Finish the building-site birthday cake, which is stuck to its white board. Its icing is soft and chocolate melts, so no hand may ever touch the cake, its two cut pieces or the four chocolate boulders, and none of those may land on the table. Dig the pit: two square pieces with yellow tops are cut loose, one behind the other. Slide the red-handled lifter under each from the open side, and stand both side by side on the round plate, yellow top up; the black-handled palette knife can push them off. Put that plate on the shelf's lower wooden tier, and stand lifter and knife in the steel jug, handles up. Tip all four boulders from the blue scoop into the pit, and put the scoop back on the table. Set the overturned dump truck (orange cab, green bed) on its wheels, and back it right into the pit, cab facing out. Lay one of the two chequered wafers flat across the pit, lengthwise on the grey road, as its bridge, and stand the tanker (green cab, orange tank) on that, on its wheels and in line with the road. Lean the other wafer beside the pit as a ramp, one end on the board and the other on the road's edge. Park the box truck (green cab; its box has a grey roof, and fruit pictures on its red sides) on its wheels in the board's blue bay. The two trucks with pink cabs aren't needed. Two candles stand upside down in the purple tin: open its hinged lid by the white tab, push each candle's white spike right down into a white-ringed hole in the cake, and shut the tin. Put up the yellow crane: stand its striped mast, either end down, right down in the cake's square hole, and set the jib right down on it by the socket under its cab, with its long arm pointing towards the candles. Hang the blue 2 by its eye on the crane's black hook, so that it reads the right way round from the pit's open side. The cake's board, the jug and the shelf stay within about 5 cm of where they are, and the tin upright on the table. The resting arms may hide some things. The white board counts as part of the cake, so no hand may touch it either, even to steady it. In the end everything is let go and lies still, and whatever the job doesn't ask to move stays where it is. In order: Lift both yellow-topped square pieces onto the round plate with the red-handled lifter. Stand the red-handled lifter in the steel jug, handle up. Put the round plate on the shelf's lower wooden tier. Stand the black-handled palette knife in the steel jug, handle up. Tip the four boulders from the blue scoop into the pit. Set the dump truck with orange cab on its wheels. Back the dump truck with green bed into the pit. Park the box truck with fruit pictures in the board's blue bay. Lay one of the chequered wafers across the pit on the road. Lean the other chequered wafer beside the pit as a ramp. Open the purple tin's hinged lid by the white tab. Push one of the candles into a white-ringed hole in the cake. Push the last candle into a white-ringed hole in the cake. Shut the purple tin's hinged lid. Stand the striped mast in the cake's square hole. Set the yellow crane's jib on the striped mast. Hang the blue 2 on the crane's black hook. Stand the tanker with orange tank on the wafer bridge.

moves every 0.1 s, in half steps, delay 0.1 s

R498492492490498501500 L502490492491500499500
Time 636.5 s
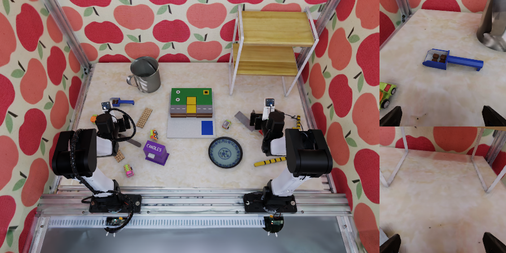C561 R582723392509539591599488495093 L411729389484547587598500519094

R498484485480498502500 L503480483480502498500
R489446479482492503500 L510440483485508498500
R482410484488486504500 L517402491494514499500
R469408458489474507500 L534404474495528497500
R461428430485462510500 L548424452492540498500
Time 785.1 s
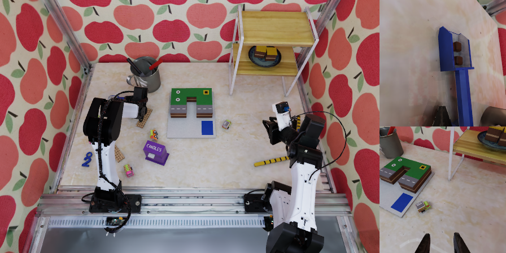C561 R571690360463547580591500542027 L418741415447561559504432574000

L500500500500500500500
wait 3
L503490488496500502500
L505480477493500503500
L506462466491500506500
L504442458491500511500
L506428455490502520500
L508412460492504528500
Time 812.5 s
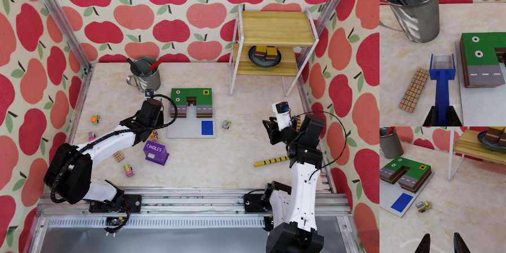C561 R571690360463547580591500542028 L460710383502563577600500497016

L441474520536508491490
L459466522531508491490
L467462524535510493490
L463462527537512492490
L442474523539510493490
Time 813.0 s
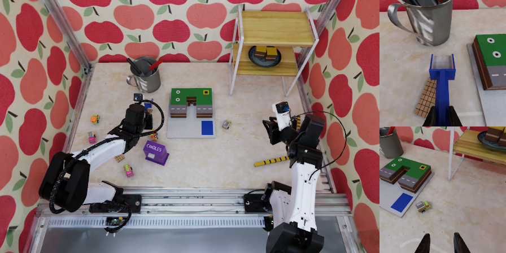C561 R571690360463547580591500542028 L448714384504557582600500495016

L458466524534508495490
L465456528538510495490
L460448535543510495490
L438460533543506498490
L456462530538506499490
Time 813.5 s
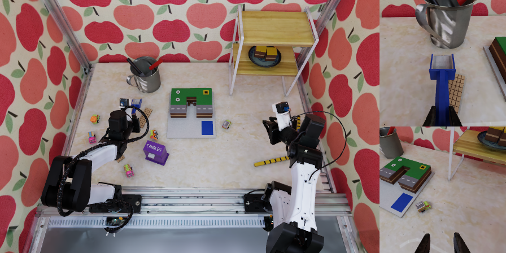C561 R571690360463547580591500542028 L433718384503549587600499497016

L469470540535508500490
L471474552535508500490
L459488557532504501490
L457496560529502501490
L466488564531504502490
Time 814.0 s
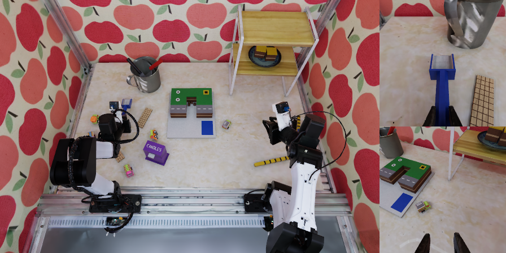C561 R571690360463547580591500542028 L421726388501545589600499499016

L476476567533506504490
L479460569536506503490
L483454562533506504490
L485458552528504503490
L490464543524504503490
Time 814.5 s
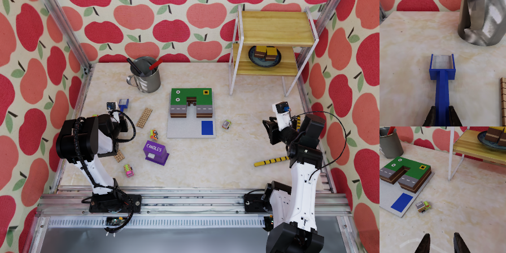C561 R571690360463547580591500542028 L415734395501543590600498500016

L493468538522504502490
L493468535520502502490
L491468534520502502490
L491468534520502502490
L491470534520502502490
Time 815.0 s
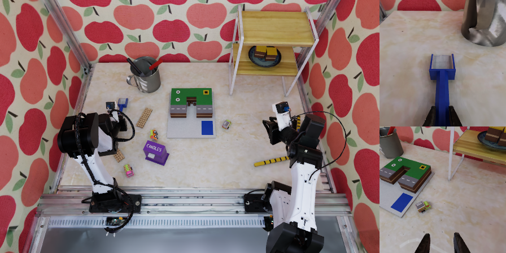C561 R571690360463547580591500542028 L414736397500543590600498500016

L493470531520502502490
L497466528520504502490
L499464525517504503490
L500464523517504503490
L500464523517502503490
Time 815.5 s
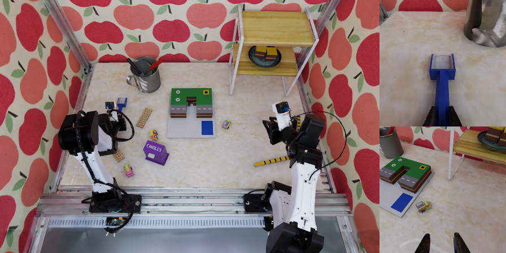C561 R571690360463547580591500542028 L413737398500542591600498501016

L500464523517502503490
L501466522515502502490
L502476515512502500490
L502486508507502500490
L502494504
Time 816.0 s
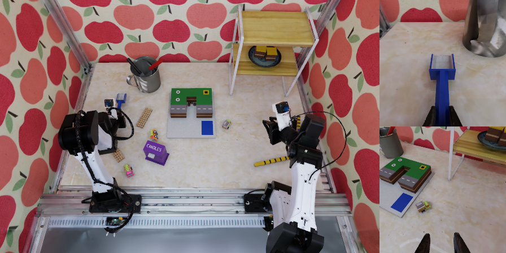C561 R571690360463547580591500542028 L412733400500536593600499500016

hold
hold
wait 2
L502512501502500501490
L504520500
L504522500504500500490
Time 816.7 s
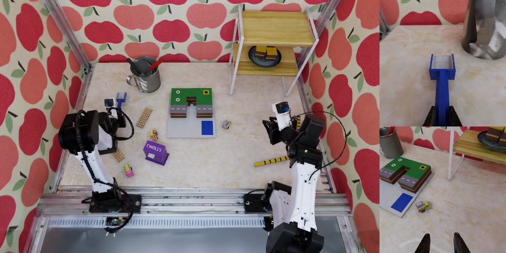C561 R571690360463547580591500542028 L413733401501535594600499499016

L502514501
L500506500504498500490
L500504500
L501508498500498500490
L501514498
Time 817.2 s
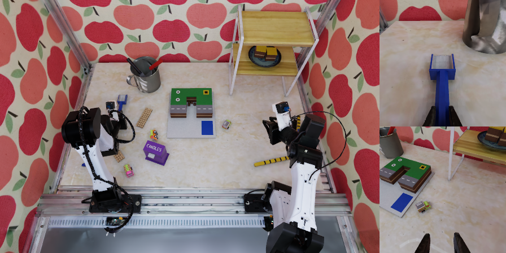C561 R571690360463547580591500542028 L413737401501534594600500499016

L501512498
L501506498
hold
hold
hold
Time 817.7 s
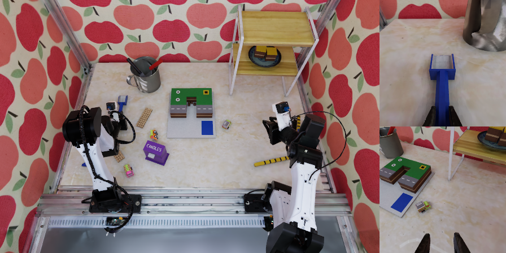C561 R571690360463547580591500542028 L413739401501534594600499499016

hold
hold
L501504498497500501517
L501504498497500501517
L499502497497500501514
L499504497
